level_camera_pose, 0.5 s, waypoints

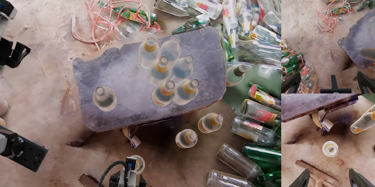R -35 1003 -67, 10 85 52, 98 -1 -17, 66. L -345 765 294, 21 89 40, 89 0 -46, 93. Camera 1078, 0 98 20, 100 0 0
R491751233510585552598499483066 L414691323521589540589500454093

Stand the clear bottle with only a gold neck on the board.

R494750233513583554597499478067
